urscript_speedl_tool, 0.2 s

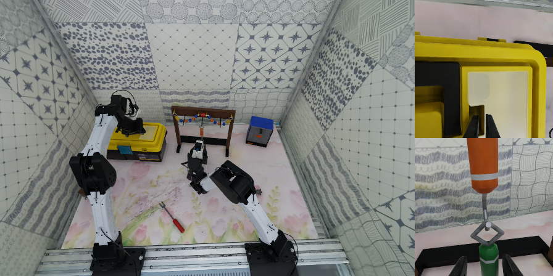R -22 757 577, 18 -4 98, 98 5 -17, 35. L -322 687 613, 29 87 39, 95 -30 -5, 8. Camera 876, 1 77 64, 100 -2 0

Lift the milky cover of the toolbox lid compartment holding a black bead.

speedl(in_tool([0.000, 0.000, 0.000, 0.02, 0.00, 0.00]), a=5) # right
rq_move(197) # right
speedl(in_tool([0.004, 0.009, -0.011, 0.00, 0.00, 0.00]), a=5) # left
rq_move(233) # left
